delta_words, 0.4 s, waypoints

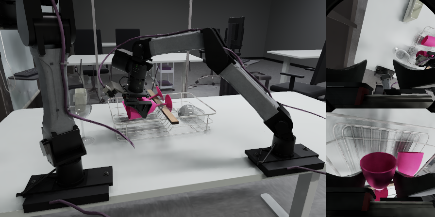R -89 319 854, -23 96 15, -36 -23 90, 76. L -430 76 704, -29 86 42, 83 1 55, 87. Camera 401, 0 34 94, 100 0 0

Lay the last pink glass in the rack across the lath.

R left 2 down 8 away 2 tipleft 1 close 4 L right 0 open 1
